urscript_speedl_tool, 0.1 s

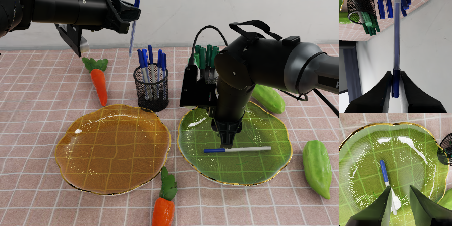R 98 435 399, 3 95 31, 14 -31 94, 24. L -82 254 547, 68 38 63, -64 -14 76, 10. Camera 517, -2 70 71, 100 3 0

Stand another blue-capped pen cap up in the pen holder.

speedl(in_tool([0.000, -0.021, 0.009, 0.17, -0.23, -0.30]), a=5) # right
rq_move(191) # right
speedl(in_tool([0.012, -0.008, 0.033, -0.03, -0.09, -0.48]), a=5) # left
rq_move(255) # left
